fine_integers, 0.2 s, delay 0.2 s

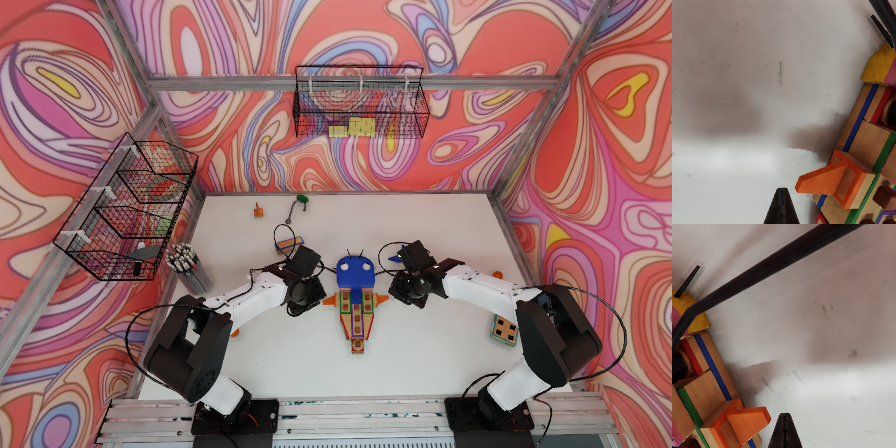R 295 -116 51, 26 27 -93, -39 -85 -35, 0. L 279 120 54, 24 -28 -93, 35 -87 35, 0. Camera -116 69 891, 63 -1 -78, -1 -100 0
29484,-11563,5050,-27352,6220,-2790,0,27873,12050,5392,27400,5675,2595,0

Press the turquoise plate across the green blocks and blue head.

26900,-12554,9527,-27282,6106,-2662,0,25095,12971,9391,27430,5568,2386,0
